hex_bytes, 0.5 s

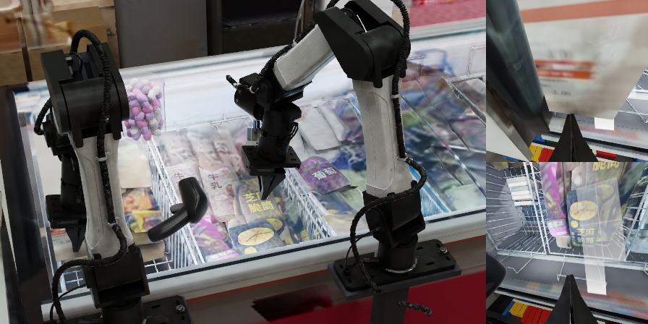R 39 935 1223, -16 98 -8, 95 18 26, 0. L -298 936 1074, -14 99 -8, 94 16 29, 0. Camera 1351, 0 58 82, 100 0 0

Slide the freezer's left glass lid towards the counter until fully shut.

74E7C94DA79D8AC81C7726FF79D5017E681482C782
